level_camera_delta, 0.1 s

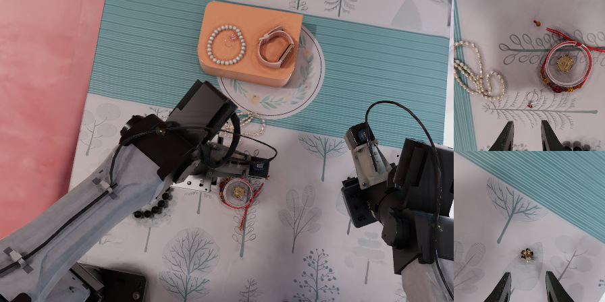R 226 683 47, -3 94 33, 94 -9 34, 38. L -30 698 84, 23 97 4, -15 7 -99, 30. Camera 751, 0 99 15, 100 0 0

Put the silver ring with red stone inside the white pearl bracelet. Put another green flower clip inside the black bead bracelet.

R499506497499500501501 L508490498502505496501
